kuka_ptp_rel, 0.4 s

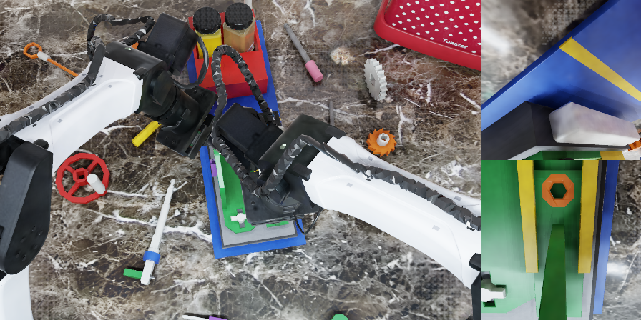R joints 50 102 76 -60 4 41, 226 -51 81, 9 2 -100, 16 -99 0, 7. L joints -26 119 85 -45 31 -84, 342 35 47, -9 -54 -83, 83 -51 24, 0. Camera 1 -2 853, 36 1 -93, 0 -100 -1

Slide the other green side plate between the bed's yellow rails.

R: PTP_REL {A1 -1.67, A2 2.33, A3 2.73, A4 1.05, A5 0.73, A6 -1.24}
R: GRIP(5.2)
L: PTP_REL {A1 0.03, A2 -0.03, A3 -0.04, A4 -0.12, A5 0.00, A6 -0.01}
